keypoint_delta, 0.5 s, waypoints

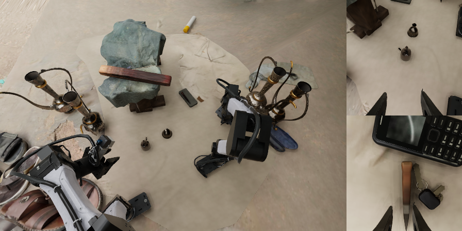R 277 801 414, 19 96 20, 67 2 -74, 25. L -233 644 177, 49 70 52, 74 -1 -67, 44. Camera 823, 0 88 48, 100 0 0

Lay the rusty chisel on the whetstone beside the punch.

R497511493500503490496501498 L500500499503501497497501503
